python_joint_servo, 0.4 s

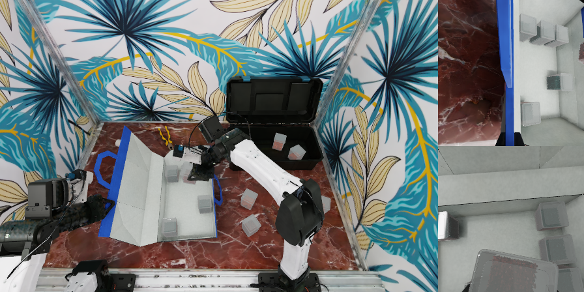R joints 37 104 99 -56 -27 -46, 312 21 209, 5 62 -78, 100 -3 3, 53. L joints 3 39 59 -70 22 -18, 177 248 245, 60 -34 -73, 7 -88 47, 5. Camera -111 -66 884, 62 -1 -78, 0 -100 1
right.servo_j([0.639, 1.823, 1.725, -0.976, -0.479, -0.798])
right.gripper.move(0.053)
left.servo_j([0.060, 0.680, 1.023, -1.226, 0.390, -0.319])
left.gripper.move(0.005)

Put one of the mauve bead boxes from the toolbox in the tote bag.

right.servo_j([0.752, 1.934, 1.811, -1.047, -0.556, -0.905])
right.gripper.move(0.040)
left.gripper.move(0.000)
